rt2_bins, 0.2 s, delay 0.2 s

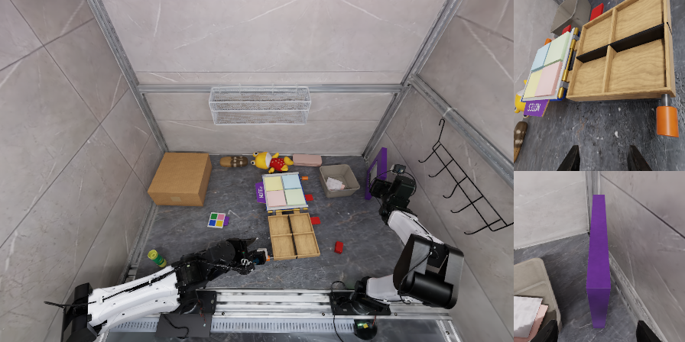R 407 -470 191, 84 -34 -41, -38 -93 0, 60. L 153 71 158, 57 -66 -49, -76 -20 -62, 37. Camera -122 54 892, 65 1 -76, 1 -100 0

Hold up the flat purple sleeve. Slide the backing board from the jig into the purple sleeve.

0 128 128 128 128 128 128 92 168 139 139 128 103 115 158
